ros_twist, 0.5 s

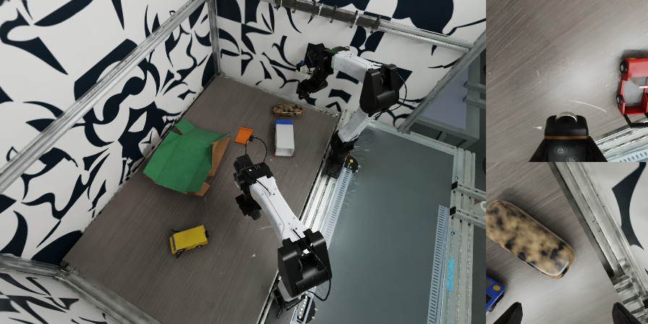R 231 -495 130, 23 -12 -97, -50 -87 -1, 74. L 219 114 130, -2 2 -100, -56 -83 0, 31. Camera 127 384 944, 22 -45 -87, -90 -44 0

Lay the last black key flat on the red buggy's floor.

right_twist: {linear: {x: 0.000, y: 0.000, z: 0.000}, angular: {x: 0.00, y: 0.00, z: 0.00}}
right_gripper: {position: 0.075}
left_twist: {linear: {x: -0.075, y: -0.089, z: -0.022}, angular: {x: -0.01, y: 0.00, z: 0.05}}
left_gripper: {position: 0.017}
